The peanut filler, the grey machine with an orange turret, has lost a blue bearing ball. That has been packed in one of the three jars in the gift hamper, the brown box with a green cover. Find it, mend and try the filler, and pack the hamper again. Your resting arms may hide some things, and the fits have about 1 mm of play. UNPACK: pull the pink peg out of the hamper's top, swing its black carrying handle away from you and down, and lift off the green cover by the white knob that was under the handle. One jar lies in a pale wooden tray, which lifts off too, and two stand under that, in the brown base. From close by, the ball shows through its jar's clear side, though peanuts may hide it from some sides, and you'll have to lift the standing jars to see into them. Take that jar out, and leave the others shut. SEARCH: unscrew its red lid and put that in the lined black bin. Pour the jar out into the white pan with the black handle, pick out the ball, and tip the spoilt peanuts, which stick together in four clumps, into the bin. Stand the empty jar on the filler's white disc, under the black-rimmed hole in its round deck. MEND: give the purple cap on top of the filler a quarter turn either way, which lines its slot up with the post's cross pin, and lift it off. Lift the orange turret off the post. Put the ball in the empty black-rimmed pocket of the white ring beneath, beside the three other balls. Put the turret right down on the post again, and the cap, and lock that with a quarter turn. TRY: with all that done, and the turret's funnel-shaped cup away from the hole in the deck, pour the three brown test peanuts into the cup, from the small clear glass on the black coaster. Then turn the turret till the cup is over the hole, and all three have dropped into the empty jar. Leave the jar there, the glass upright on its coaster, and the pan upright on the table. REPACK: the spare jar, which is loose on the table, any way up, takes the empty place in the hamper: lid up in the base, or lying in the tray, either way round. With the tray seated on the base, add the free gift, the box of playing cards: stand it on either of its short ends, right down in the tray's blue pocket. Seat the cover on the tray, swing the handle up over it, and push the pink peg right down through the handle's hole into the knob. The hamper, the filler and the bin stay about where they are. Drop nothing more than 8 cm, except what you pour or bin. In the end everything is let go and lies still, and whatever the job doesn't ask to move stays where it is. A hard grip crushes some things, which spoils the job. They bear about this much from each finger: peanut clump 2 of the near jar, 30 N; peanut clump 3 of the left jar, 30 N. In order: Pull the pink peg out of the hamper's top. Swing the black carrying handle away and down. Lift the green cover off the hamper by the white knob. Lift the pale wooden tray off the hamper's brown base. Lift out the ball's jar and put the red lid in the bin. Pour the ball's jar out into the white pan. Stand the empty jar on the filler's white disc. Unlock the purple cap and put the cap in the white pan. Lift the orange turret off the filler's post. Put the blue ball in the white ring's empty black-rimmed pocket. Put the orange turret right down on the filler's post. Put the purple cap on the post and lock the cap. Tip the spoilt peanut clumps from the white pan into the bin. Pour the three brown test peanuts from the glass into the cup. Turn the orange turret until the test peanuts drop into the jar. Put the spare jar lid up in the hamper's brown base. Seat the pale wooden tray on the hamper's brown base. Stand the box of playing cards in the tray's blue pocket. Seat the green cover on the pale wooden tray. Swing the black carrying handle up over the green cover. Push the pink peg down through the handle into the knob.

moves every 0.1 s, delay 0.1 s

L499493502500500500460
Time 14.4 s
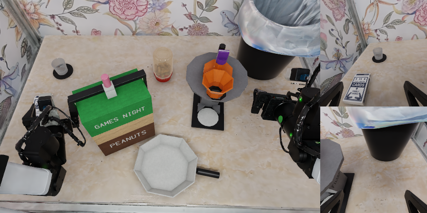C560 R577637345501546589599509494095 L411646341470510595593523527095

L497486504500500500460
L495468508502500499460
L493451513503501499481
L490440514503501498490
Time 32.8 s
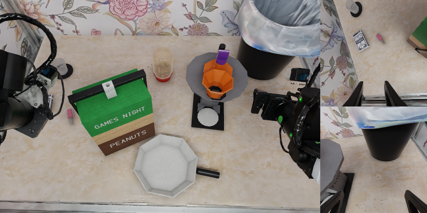C560 R577637345501546589599509494095 L421615317479584551582543462034

L521460491519517514500
L523463494518516514500
L526462497519515514500
L527464500520514513500
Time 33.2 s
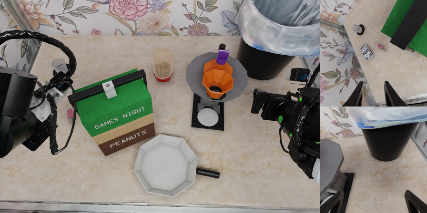C560 R577637345501546589599509494095 L431607313483574566565559451034

L527466501520514513500
L527473504520513513500
L529478507521513512500
L530487511520512512500
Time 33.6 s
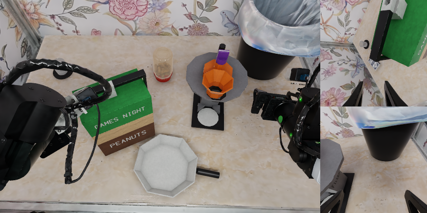C560 R577637345501546589599509494095 L441602311488564576546571447034

L528493512519511512500
L521492512517507508500
L517491514516505505500
L514491515514504502500
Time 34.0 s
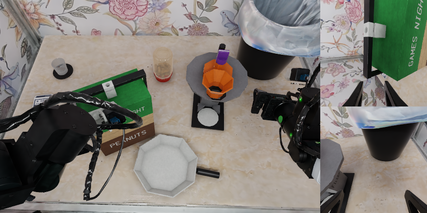C560 R577637345501546589599509494095 L450604313491555583526582449034

L513493514513504502500
L513493513512504501500
L512492511511503499500
L508490508510502497500
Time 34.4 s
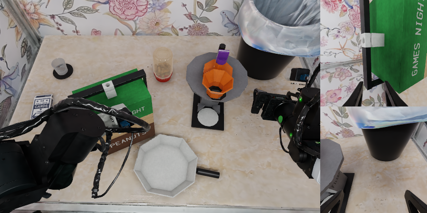C560 R577637345501546589599509494095 L454606316492549587517586452034

L507490508509501497500
L506492508509501497500
L507494509509501497500
L506495509509501497500
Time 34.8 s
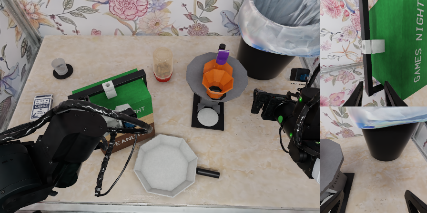C560 R577637345501546589599509494095 L456606318494546588513588455034

L504492507508500496500
L503490506508499495500
L502489505507499494500
L501490504507498495500
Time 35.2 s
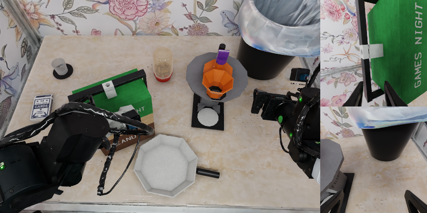C560 R577637345501546589599509494095 L457607319495545589511589456034

L500491503506498495500
L500492503506498495500
L500492502505498495500
L500492501504499496500
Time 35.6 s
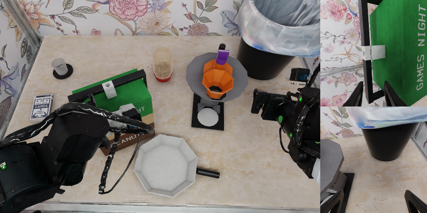C560 R577637345501546589599509494095 L457607319495543590512590458034

L499492501504499496500
L500495500502500497500
hold
hold
